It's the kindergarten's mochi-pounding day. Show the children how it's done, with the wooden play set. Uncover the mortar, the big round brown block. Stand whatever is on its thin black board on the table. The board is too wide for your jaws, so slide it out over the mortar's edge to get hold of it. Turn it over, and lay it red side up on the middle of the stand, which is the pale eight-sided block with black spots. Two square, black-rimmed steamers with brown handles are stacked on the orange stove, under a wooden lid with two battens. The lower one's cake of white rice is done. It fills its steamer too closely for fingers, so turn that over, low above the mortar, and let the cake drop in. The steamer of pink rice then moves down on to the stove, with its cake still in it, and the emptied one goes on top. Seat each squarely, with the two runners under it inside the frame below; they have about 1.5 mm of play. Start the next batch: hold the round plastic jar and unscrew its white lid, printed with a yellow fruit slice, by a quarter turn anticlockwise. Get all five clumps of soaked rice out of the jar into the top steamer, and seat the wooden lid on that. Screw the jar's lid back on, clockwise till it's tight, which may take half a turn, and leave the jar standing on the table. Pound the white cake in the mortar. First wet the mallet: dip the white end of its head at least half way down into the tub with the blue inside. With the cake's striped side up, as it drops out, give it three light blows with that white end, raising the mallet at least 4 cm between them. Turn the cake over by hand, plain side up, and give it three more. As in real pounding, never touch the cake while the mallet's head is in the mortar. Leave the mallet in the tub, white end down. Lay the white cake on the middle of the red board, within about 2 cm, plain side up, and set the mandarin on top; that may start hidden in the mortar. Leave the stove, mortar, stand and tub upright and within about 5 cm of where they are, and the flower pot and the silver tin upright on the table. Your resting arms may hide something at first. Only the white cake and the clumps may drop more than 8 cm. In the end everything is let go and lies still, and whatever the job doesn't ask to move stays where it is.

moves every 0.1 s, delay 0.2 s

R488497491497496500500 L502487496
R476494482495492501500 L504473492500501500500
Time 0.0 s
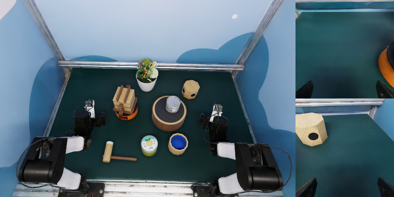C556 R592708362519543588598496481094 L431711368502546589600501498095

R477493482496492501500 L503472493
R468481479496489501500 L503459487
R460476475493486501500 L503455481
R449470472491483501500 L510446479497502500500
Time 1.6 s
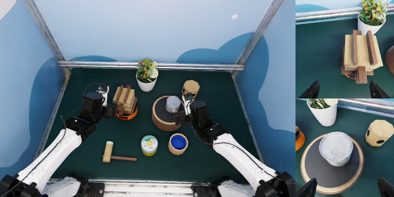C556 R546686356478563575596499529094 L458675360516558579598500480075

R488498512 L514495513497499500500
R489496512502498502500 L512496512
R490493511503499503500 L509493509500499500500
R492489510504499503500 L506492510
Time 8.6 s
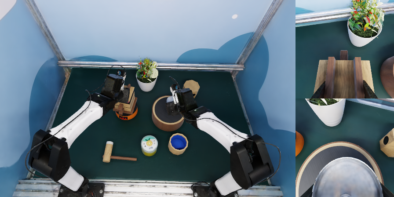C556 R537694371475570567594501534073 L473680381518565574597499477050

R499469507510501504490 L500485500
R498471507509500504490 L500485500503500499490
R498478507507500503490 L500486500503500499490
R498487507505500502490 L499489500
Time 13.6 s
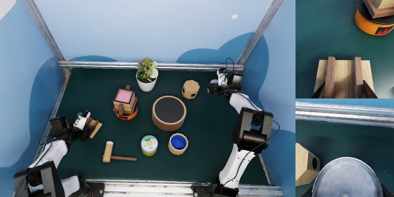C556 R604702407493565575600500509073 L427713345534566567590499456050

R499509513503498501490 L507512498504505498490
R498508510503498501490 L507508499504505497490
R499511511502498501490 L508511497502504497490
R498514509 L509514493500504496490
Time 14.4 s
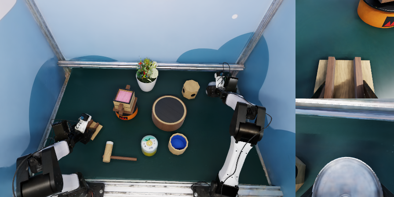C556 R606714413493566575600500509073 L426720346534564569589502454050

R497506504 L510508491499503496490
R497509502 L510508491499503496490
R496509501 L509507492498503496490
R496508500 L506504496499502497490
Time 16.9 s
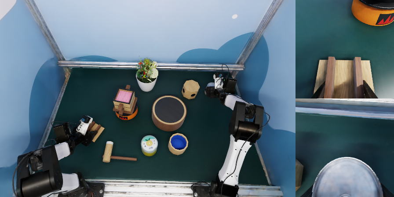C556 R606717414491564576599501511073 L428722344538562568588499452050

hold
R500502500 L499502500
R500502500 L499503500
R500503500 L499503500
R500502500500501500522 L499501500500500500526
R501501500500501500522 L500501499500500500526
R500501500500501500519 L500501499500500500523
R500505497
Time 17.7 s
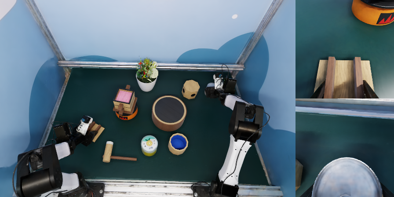C556 R606717415491564577599500511084 L428723345538562568588499452063

R500506496497501501500
R499506496497500501500
R499506496497500501500
R499506496497500501500
R499506496
R498495489497500502500 L495487496
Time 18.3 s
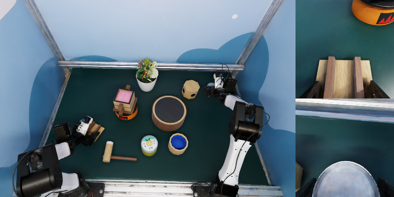C556 R606717415492563578599500511094 L428723344538562568588499452074

R497483482498499502500 L491474493501500501500
R497467472498498504500 L493460486
R498444468501498505500 L499451482500502502500
R497434470504499508500 L516457482496504502500
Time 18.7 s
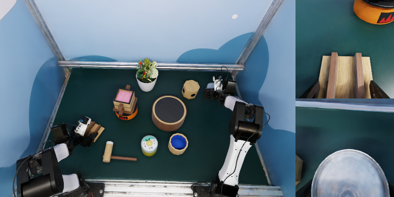C556 R605721410490567573599503511094 L426720343536562569589500454075

R493440471504499511500 L530468483492505501500
R490461475501499511500 L531483486489503500500
R486479475498498513500 L530488491488500501500
R485487474497498515500 L528486497490497502500
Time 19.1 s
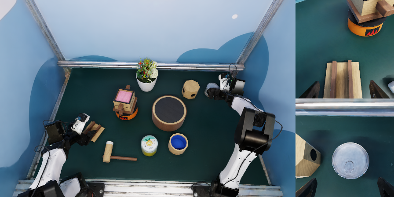C556 R605705401486565575599509511094 L431705339538561569585506448075

R484485472497499517500 L531480501492496504500
R488480479500499513500 L521480503495495503500
R487477481501499514500 L519480505495493504500
R486479480501499515500 L520480506494493504500
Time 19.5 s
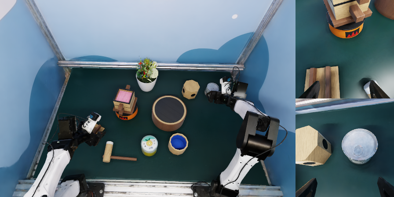C556 R601706393477567571597523509094 L444702337542568560581502442075

R484482475499499517500 L530478507494495505500
R487483480500499513500 L519482507496494504500
R487482482501498513460 L517482507496493504460
R487482482502498514460 L519481507496493504460
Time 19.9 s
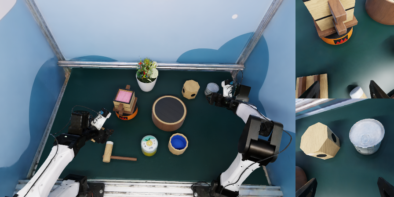C556 R598704387469565569593537507094 L455698337541572555580501439075

R486483478502498516461 L530476508496495505460
R488482483503498513481 L522478507498495504464
R487481484503498513490 L520478507498494504474
R486481483503498514500 L521479506497494504500
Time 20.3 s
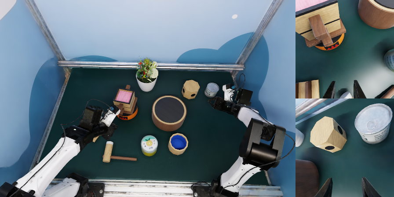C556 R595704381461562568587549505041 L465694338539577551579500438015

R485483478502498516500 L530476507496496505500
R488483484503498513500 L522479506498496504500
R488483483503498514500 L520481508498495504500
R486482481503498515500 L521483509497495505500
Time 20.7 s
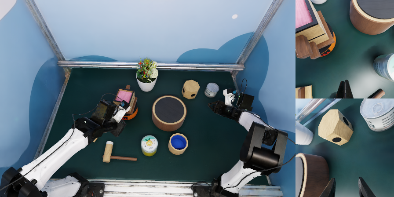C556 R592704374453558566580560503036 L476689339538580546578500437000

R485484477502498516500 L528481512497496505500
R484483475502497518500 L532483517498497504500
R483484474502497519500 L529487520498497504500
R484484475502497518500 L523490521498496504500
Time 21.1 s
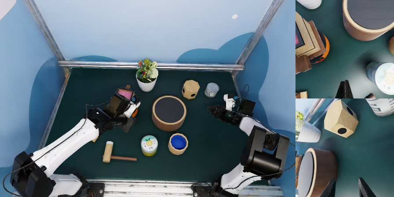C556 R589704367446553565570571500036 L486686342536583543577499436000

R483484475502497518500 L521494526498496504500
R483484476502497519500 L519496529499497503500
R484485475502497519500 L519498533499497502500
R484485475501497518500 L518501534
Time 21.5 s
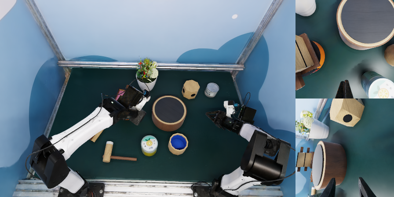C556 R585705359438545564557582497036 L496685349534585539577498436000

R485485475502497518500 L519502535
R485485475502497518500 L517502537
R488486482503497514500 L511499527
R488486483502497514500 L511500527500499501500
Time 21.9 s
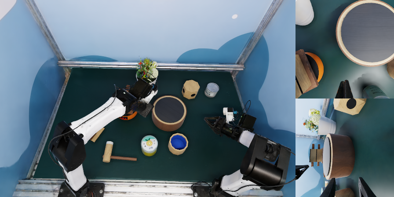C556 R581705351431536563541591494036 L504689360533587538578498437000

R488487482502498514500 L513501529
R487489477501498516500 L518502536
R489489482502498513500 L511504526
R487489489503497511500 L507508519499500503500
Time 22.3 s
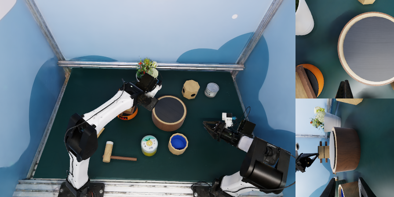C556 R577705345427528563529595491036 L510691370533586538578498437000

R485489494504497509500 L506506516499500503500
R484491495503497508500 L508504518
R485491497503497507500 L506506516
R488489500504497506500 L502505511
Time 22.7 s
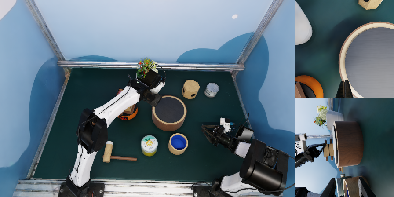C556 R574706341425521563518598488036 L514695377533587537578498437000

R490491502504498505500 L500504508
R490493503503498504500 L500502506
R490494504503498503500 L499501506
R491494506503499501500 L500502507
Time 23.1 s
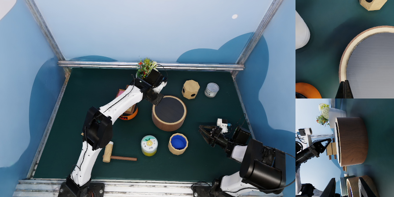C556 R570705341424517563513598488036 L516699380532588536578498437000

R493496506503500500500 L501503507
R494498506 L501503508
R497499505 L501501507
R498498504 L500499506
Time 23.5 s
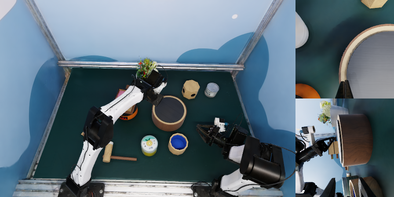C556 R568705342423515562510599489036 L516701380531588535578498437000

R500498503 L500498505
R499499502 L499498505
L499498505
L499498504
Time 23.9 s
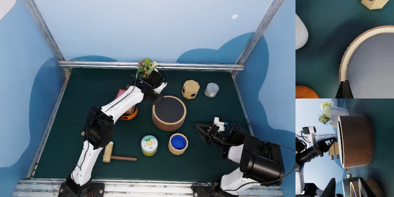C556 R567704342423514563510599489036 L517702381532588536578498437000

L499496504
L500495503
L500495503
L499497502
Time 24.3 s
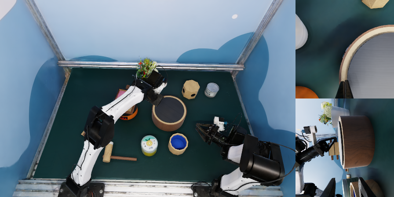C556 R567704343423514563511599490036 L517702381531588536578498437000

hold
L498501500
hold
hold
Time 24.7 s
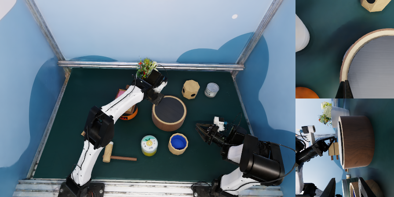C556 R567704343424515563511599490036 L517701382532587537578498437000

hold
L498505498499500501500
L497508496
L496512495498500502500
L495513494
L496513495
L497514496
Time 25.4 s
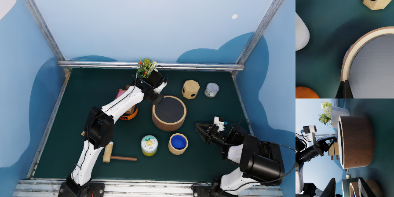C556 R567704343424515563511599491036 L516703382531588537578499437000

L498513497
L499512498499500500500
L498514497
L497517496
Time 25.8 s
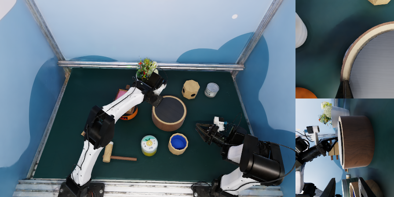C556 R567704343424515563511599491036 L516705381530588536578499437000

L497521495
L498517496498500501500
L498514497498500501500
L498511498499500501500
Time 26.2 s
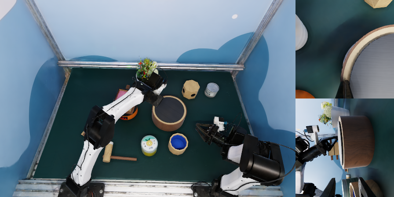C556 R567704343424515563511599491036 L517705382531587538578499437000

L498511497
L498511497
L499514494498500502500
L500517491497500503500
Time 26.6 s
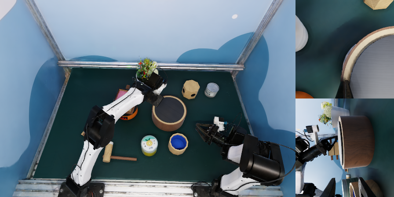C556 R567704343424515563511599491036 L517705383532587539578499437000

L501519488497500504500
L502522486496500505500
L500523486496500505500
L503524484496500504500
L506524482495501503500
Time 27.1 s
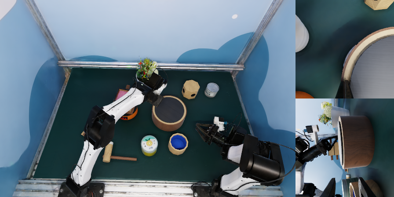C556 R567704343424515563511599491036 L517705383531586540578501438000

L508526479495501503500
L507525480494501503500
L510525478493501502500
L513525476492501501500
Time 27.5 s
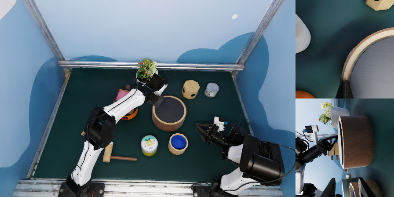C556 R567704343424515563511599491036 L517705383529586543579504438000

L515525475492501501500
L516523475492502500500
L516521476493502500500
L517520477493502499500
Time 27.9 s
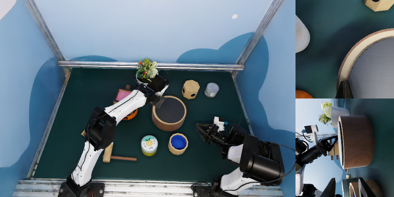C556 R567704343424515563511599491036 L519705382528586544579505439000

L517519478493502499500
L515518480493502499500
L513518481492502499500
L512516482493502498500
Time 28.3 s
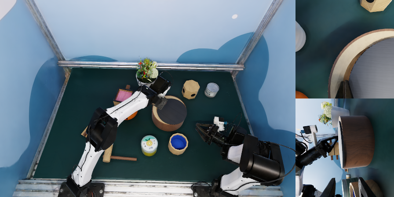C556 R567704343424515563511599491036 L522706380528585544579505439000

L509510485494501498500
L508507487495501498500
L507506487496501498500
L507506488496501499500
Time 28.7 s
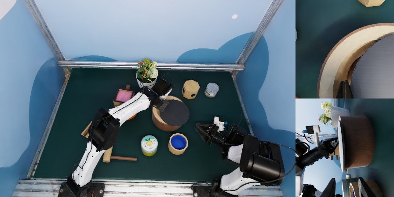C556 R567704343424515563511599491036 L523709378528587541579503439000

L507506488496501499500
L507506488496501499500
L505506489496501499500
L503506492497501500500
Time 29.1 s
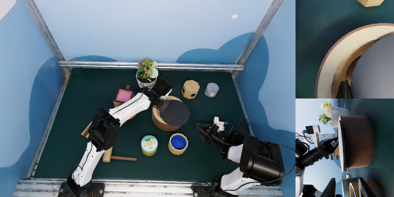C556 R567704343424515563511599491036 L524709377529587541579502439000

L500506495
L497505497
L497504498
L498502500
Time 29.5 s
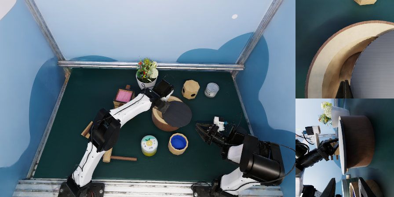C556 R567704343424515563511599491036 L526709375530587538578500438000

hold
L500498502
L500498502
L500498502
L500498502
L500498502
L500498502
L500498501
L500498501
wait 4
R498497505501496501500 L499485499
R496493510502493502500 L497472497499500500500
R491493520503493501500 L490464488499500501500
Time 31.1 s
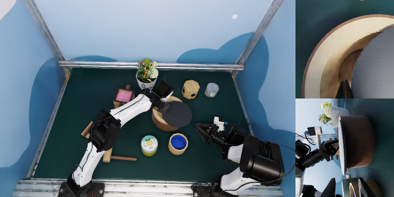C556 R567704343423515563511599490036 L525711374530588537578500438000

R487493526505495499500 L483460480498499501500
R490494520505497499500 L483470479
R491495518504500499500 L478469474501499500540
R490496518504502499500 L475470471503498498540
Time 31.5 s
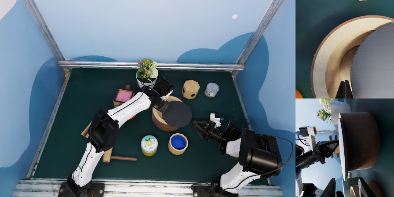C556 R563705347418514556510599491036 L523705372528590535578500438000

R486497519503503499500 L473472468504498497537
R488497517503503499500 L476467471506498495513
R494495517504504499500 L478467473508497494507
R497494516504504499500 L475471472507497495500
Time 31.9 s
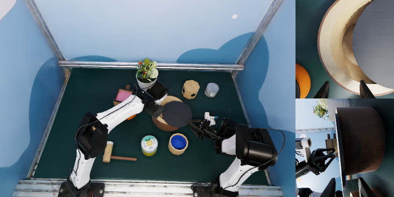C556 R557707349417514554510599489036 L514701362526591533579500438048

R499494514504504499500 L482477480506497496500
R501493513504504499500 L481479481506497496500
R503493512504503499500 L478481479506497497500
R503493511504503499500 L471483471506497498500
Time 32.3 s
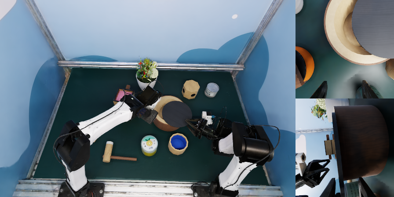C556 R555707351418515555510599489036 L507695353528589536579499439051

R503493510504503499500 L478481479506497497500
R503494509504502499500 L476480482506496497500
R503494507504502499500 L472484483506495498500
R502496505 L463489478504494499500
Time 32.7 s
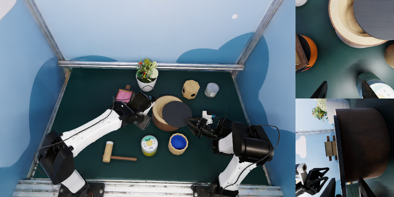C556 R555707352418515556510599489036 L499691344529588538580500440051

R501498502 L468489481504495499500
L467487482505494498500
L463488482506493499500
L458490478506492499500
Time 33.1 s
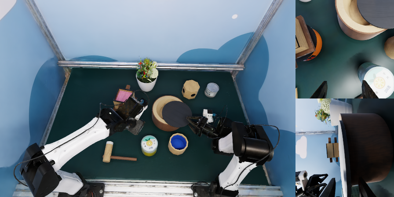C556 R556706353419513558511599492036 L491688338530586541581500442051

L466491484505493499500
L465491485506493499500
L462493485506492499500
L455494481506490499500
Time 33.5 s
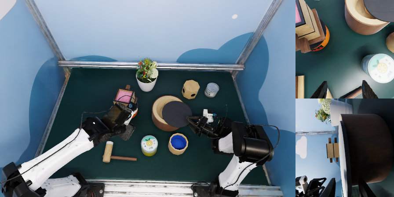C556 R556706353420513558511599493036 L481683332531583547584500445051

L465493486505492499500
L465493487506491499500
L463496487505490499500
L457498483505488499500
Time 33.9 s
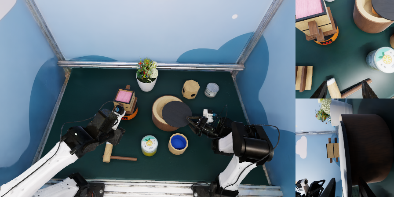C556 R556706353420513558511599493036 L471680327530579554587500451051

L459493490508486498500
L463492498510485497500
L474501513508485498500
L484507525507486499500
